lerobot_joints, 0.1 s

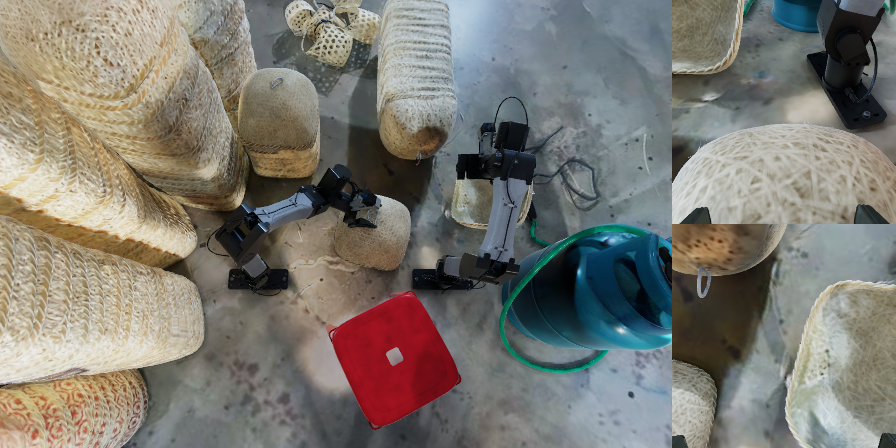R joints -12 77 97 -85 -6 -11, 270 -348 299, 44 2 -90, 0 -100 -2, 92. L joints -48 92 55 -2 50 33, 172 -74 166, -23 -88 -41, -97 26 -1, 70. Camera -218 49 1237, 32 0 -95, 0 -100 0
{"right_j1.pos": -11.8, "right_j2.pos": 76.7, "right_j3.pos": 97.1, "right_j4.pos": -85.0, "right_j5.pos": -6.2, "right_j6.pos": -10.5, "right_grip.pos": 100, "left_j1.pos": -48.0, "left_j2.pos": 91.6, "left_j3.pos": 54.5, "left_j4.pos": -2.3, "left_j5.pos": 49.7, "left_j6.pos": 32.9, "left_grip.pos": 76}

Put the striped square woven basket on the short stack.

{"right_j1.pos": -11.8, "right_j2.pos": 76.7, "right_j3.pos": 97.1, "right_j4.pos": -85.0, "right_j5.pos": -6.2, "right_j6.pos": -10.5, "right_grip.pos": 100, "left_j1.pos": -47.9, "left_j2.pos": 92.0, "left_j3.pos": 53.2, "left_j4.pos": -1.7, "left_j5.pos": 49.4, "left_j6.pos": 32.5, "left_grip.pos": 75}
